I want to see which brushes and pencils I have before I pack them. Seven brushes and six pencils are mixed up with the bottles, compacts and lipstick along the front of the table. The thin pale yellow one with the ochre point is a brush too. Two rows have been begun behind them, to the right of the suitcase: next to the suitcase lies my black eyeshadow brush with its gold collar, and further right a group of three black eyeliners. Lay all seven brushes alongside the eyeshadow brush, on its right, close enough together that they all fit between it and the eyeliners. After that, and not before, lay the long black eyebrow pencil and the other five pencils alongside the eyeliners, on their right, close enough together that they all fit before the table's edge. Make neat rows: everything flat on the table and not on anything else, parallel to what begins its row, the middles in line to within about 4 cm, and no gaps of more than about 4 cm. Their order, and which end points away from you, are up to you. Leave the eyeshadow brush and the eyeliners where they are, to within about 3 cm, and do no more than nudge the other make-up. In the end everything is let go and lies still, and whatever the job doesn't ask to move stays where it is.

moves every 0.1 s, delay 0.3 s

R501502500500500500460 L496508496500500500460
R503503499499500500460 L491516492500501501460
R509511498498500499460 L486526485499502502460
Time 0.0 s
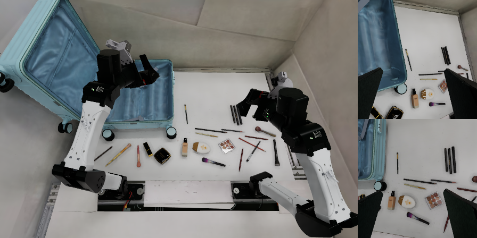C559 R567652356481546587596529506095 L468644385541542581587455480095

R515516496498500498477 L483522481502505502474
R523525494497500497482 L484517478505508503479
R525529493497498497492 L485516478507511503491
R526530492496497496500 L487519479506513505500
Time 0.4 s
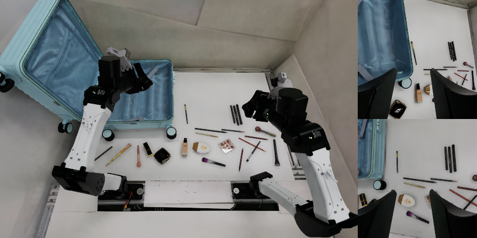C559 R569656356482549586596528504042 L463656382537550578588455486041

R524530492496495496500 L488522479505515506500
R521529493496494495500 L489523480504516507500
R521533493494494495500 L489525479503517508500
R522533492493493495500 L489527478503518509500
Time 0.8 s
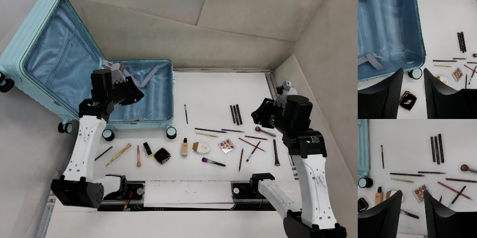C559 R579666353488554583597526497034 L456665375539553575589458483032

R523533491493494495500 L488529475501519510500
R524533491492494494500 L488531473500520510500
R522536491490494494500 L488532472499520510500
R523536492489494494500 L489534472499520510500
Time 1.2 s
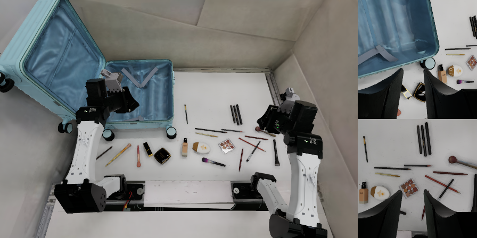C559 R589677351491561579597522494034 L450675370542557571590465475032

R525537492489495495500 L489534471499520511500
R526537491489496495500 L489534471499520511500
R526537491490496495500 L489533472500520511500
R526536491490496494500 L489534472500520510500
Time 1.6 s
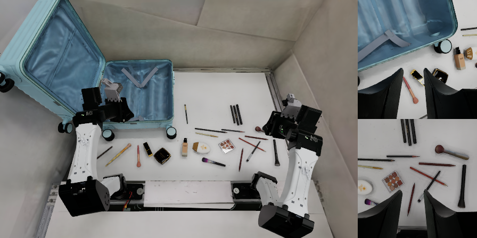C559 R597688349493570571598517493034 L443687363543565562590473466032

R527535492490497494500 L488534472500519510500
R529534494491497494500 L488534473500519510500
R532533495492498493500 L488533474500518510500
R534533494492499492500 L489533475500517509500
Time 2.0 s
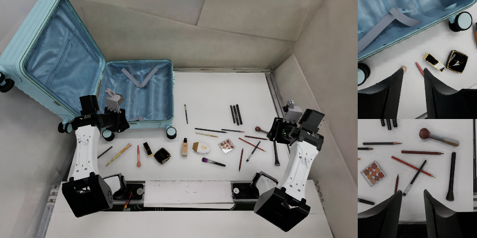C559 R605700345495579561599513491034 L436699356542573554588482456032

R534533494492500492500 L488534476500516509500
R531529495493500492500 L489531478500515509500
R528526497494500492500 L490528481501514509500
R526522498494500491500 L490523487502513510500
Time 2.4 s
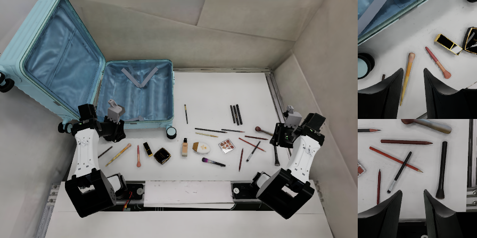C559 R613712343496586551599511489034 L431710349541578547583489446032

R525518499495501491500 L489521492503512511500
R522515500496501491500 L490516497504511510500
R520513500496502492500 L491513499504509509500
R514511500498501494500 L495511500503507505500
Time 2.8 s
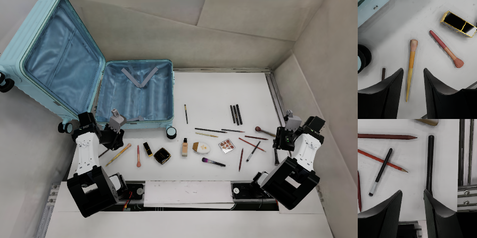C559 R619720342500589545599506489034 L428718344539582542578495438032

R510509501499500496500 L498510499502505503500
R507509501 L500509499502503501500
R507509501 L500510499
R505509499 L501509497500502499500
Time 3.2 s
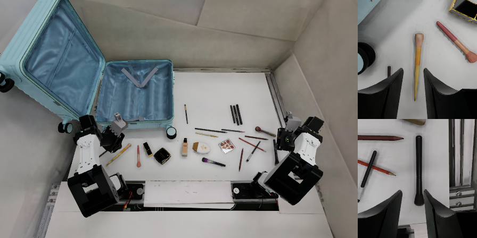C559 R622724342505590543599501487034 L426722344536583542575502434032

R503508497498500500500 L502508496499502498500
R501507495 L504508494498502498500
R501506495 L505507494498502498500
R501504495 L505505495498502498500
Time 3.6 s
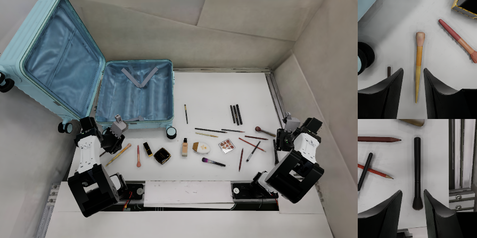C559 R623726342505590543599501488034 L425724344535583543575502434032

R502503497 L504503497
R503501498 L503502497
R503500498 L503502497
R503500498 L503502498
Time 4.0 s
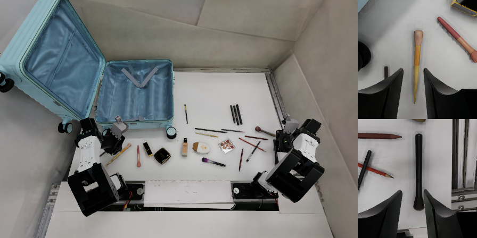C559 R622728341504591541599502488034 L425725343536584541575501434032

R502500498 L504502498
R502500498 L503501498
R501500499 L503500498
L502500498
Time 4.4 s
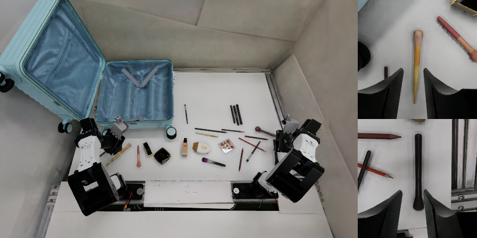C559 R622728341504591542599501488034 L425726343536584541575501433032

L503500498
L503500498
L503500498
L503499499
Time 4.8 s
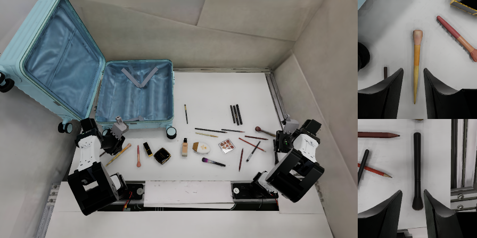C559 R623728341504591541599501488034 L425726342536584541574501433032

L502499500
L502499500
hold
hold
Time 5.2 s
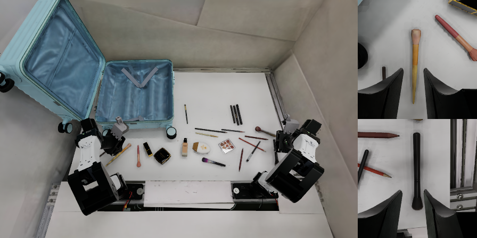C559 R623728341505591541599500488034 L426726342537584540574500433032

hold
hold
hold
R501500500 L499502501501500500500
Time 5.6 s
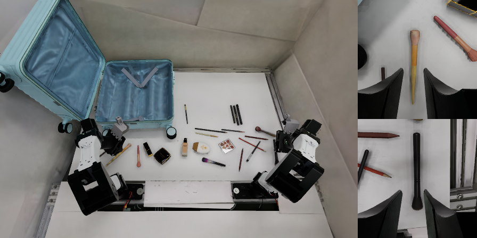C559 R623728341505591541599500488034 L426726342537584540574499433032

R502500501 L498505502502501501500
R503500502 L498508503503501501500
R504500503501500499500 L496509505504502502500
R505500503 L495508508505502502500
R505500504 L494508509505502503500
R505503503 L495508508504502502500
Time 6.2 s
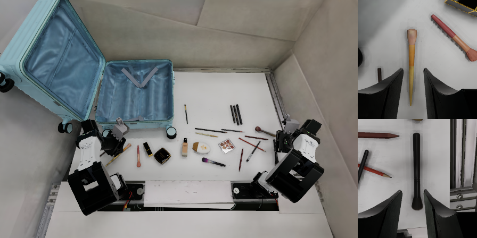C559 R623728341505591541599500488034 L427728341538584539574498432032

R506506503501500499500 L496507507504501502500
R507508503 L496507507503501502500
R507510503 L496506507503501502500
R506511502 L496506506502501502500
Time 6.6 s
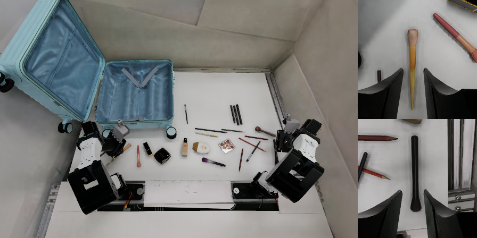C559 R624728342506590542599499488034 L426731341538583540573500431032

R506511502 L496507506
R505509502501500500500 L497506505
R503510502 L497506505
R501511501 L496506505
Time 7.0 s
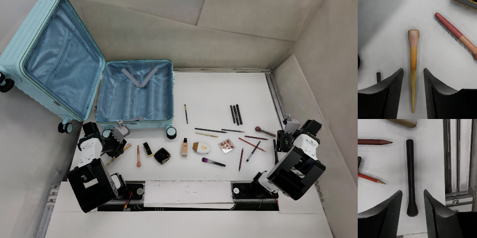C559 R626730343507590543599498487034 L426732341538583541573500431032

R501512501 L496507506
R501512501 L496507505
R501510501 L496506506
R500510501 L496505506503500502500
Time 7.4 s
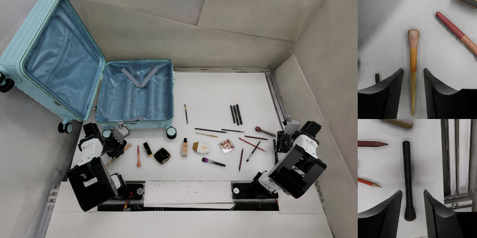C559 R627733343508590544599497487034 L426734341538583541573500431032

R500510501 L496506506503500502500
R499512500 L496507505
R499510500 L496505506
R498510500499500502500 L496505506
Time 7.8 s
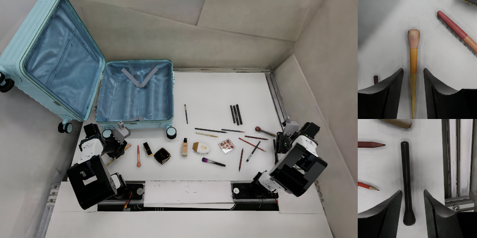C559 R627735343508590544599497487034 L426736342538583541573501431032

R499510500 L496506507
R498509500 L496506506
R498509499 L498506503501500501500
R498508500 L499505501500500500500
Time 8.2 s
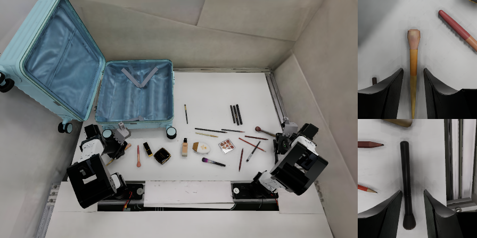C559 R627737343508590543599497487034 L426737342538583541573501431032

R500500500500500500500 L500500500
R500500500
hold
hold
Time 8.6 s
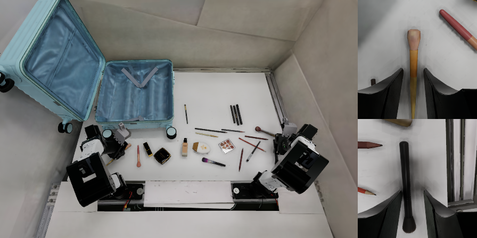C559 R627739343508590543599497487034 L426738342538583541573501431032

R497501498499500502500 L500500500500500500468
R495502497498500503500 L500500500500500500468
R493503495497500505500 L500500500500500500480
R493503495497500505500 L500500500500500500491
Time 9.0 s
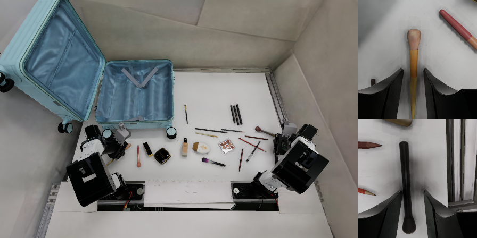C559 R627739343508590543599497487034 L426738342538583541573501431021

R496504498498500503500 L500500500500500500491
R499505501500500501500 L500500500500500500491
R501505503
R501508503501500500500
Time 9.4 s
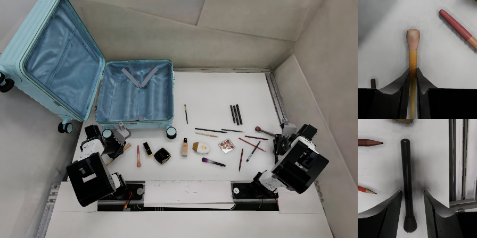C559 R626739342507590542599498487034 L426738342538583541573501431009

R500510502
R498512499
R500500500
hold
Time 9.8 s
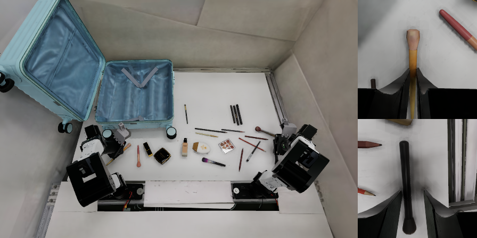C559 R627739342507590543599498487034 L426738342538583541573501431009

R500499500
hold
R500500500500500500466 L500497500
R500500500500500500466 L500494500
R500500500500500500479 L500484500
R500500500500500500490 L500473502
